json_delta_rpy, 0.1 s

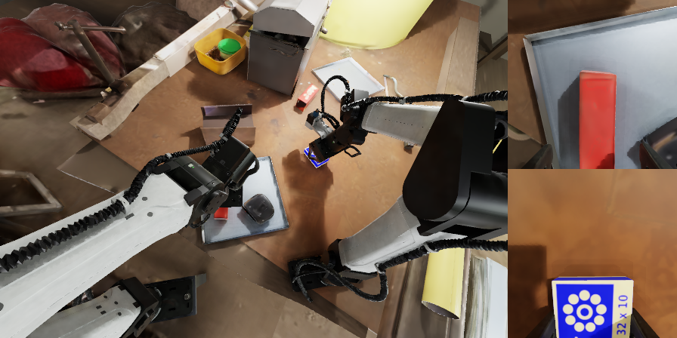R 343 -297 22, 22 10 -97, 38 -93 -1, 52. L 227 33 75, 33 -4 -94, -14 -99 0, 72. Camera 56 3 552, 42 -13 -90, -15 -99 7

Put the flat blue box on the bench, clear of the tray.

{"right": {"grip": 0.41}, "left": {"grip": 0.75}}
